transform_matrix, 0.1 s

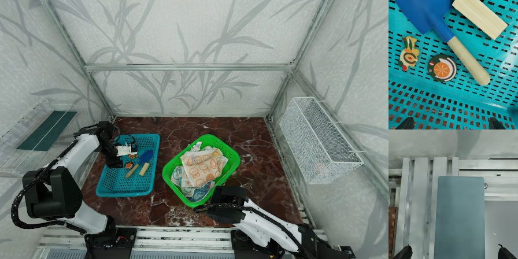R -39 -496 66, 2 -56 -83, -100 -1 -1, 75. L 314 335 117, 11 -3 -99, -94 -34 -9, 65. Camera -68 -66 820, 64 3 -77, 2 -100 -2
right matrix: 0.002 -1.000 0.017 -0.039 -0.828 -0.011 -0.561 -0.496 0.561 -0.013 -0.828 0.066; gripper: 0.075
left matrix: 0.331 -0.937 0.109 0.314 -0.941 -0.336 -0.031 0.335 0.065 -0.092 -0.994 0.117; gripper: 0.065

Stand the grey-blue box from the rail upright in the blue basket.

right matrix: -0.009 -1.000 -0.013 -0.044 -0.815 0.015 -0.579 -0.504 0.580 0.005 -0.815 0.052; gripper: 0.074
left matrix: 0.560 -0.817 0.138 0.282 -0.819 -0.571 -0.058 0.336 0.126 -0.081 -0.989 0.129; gripper: 0.066
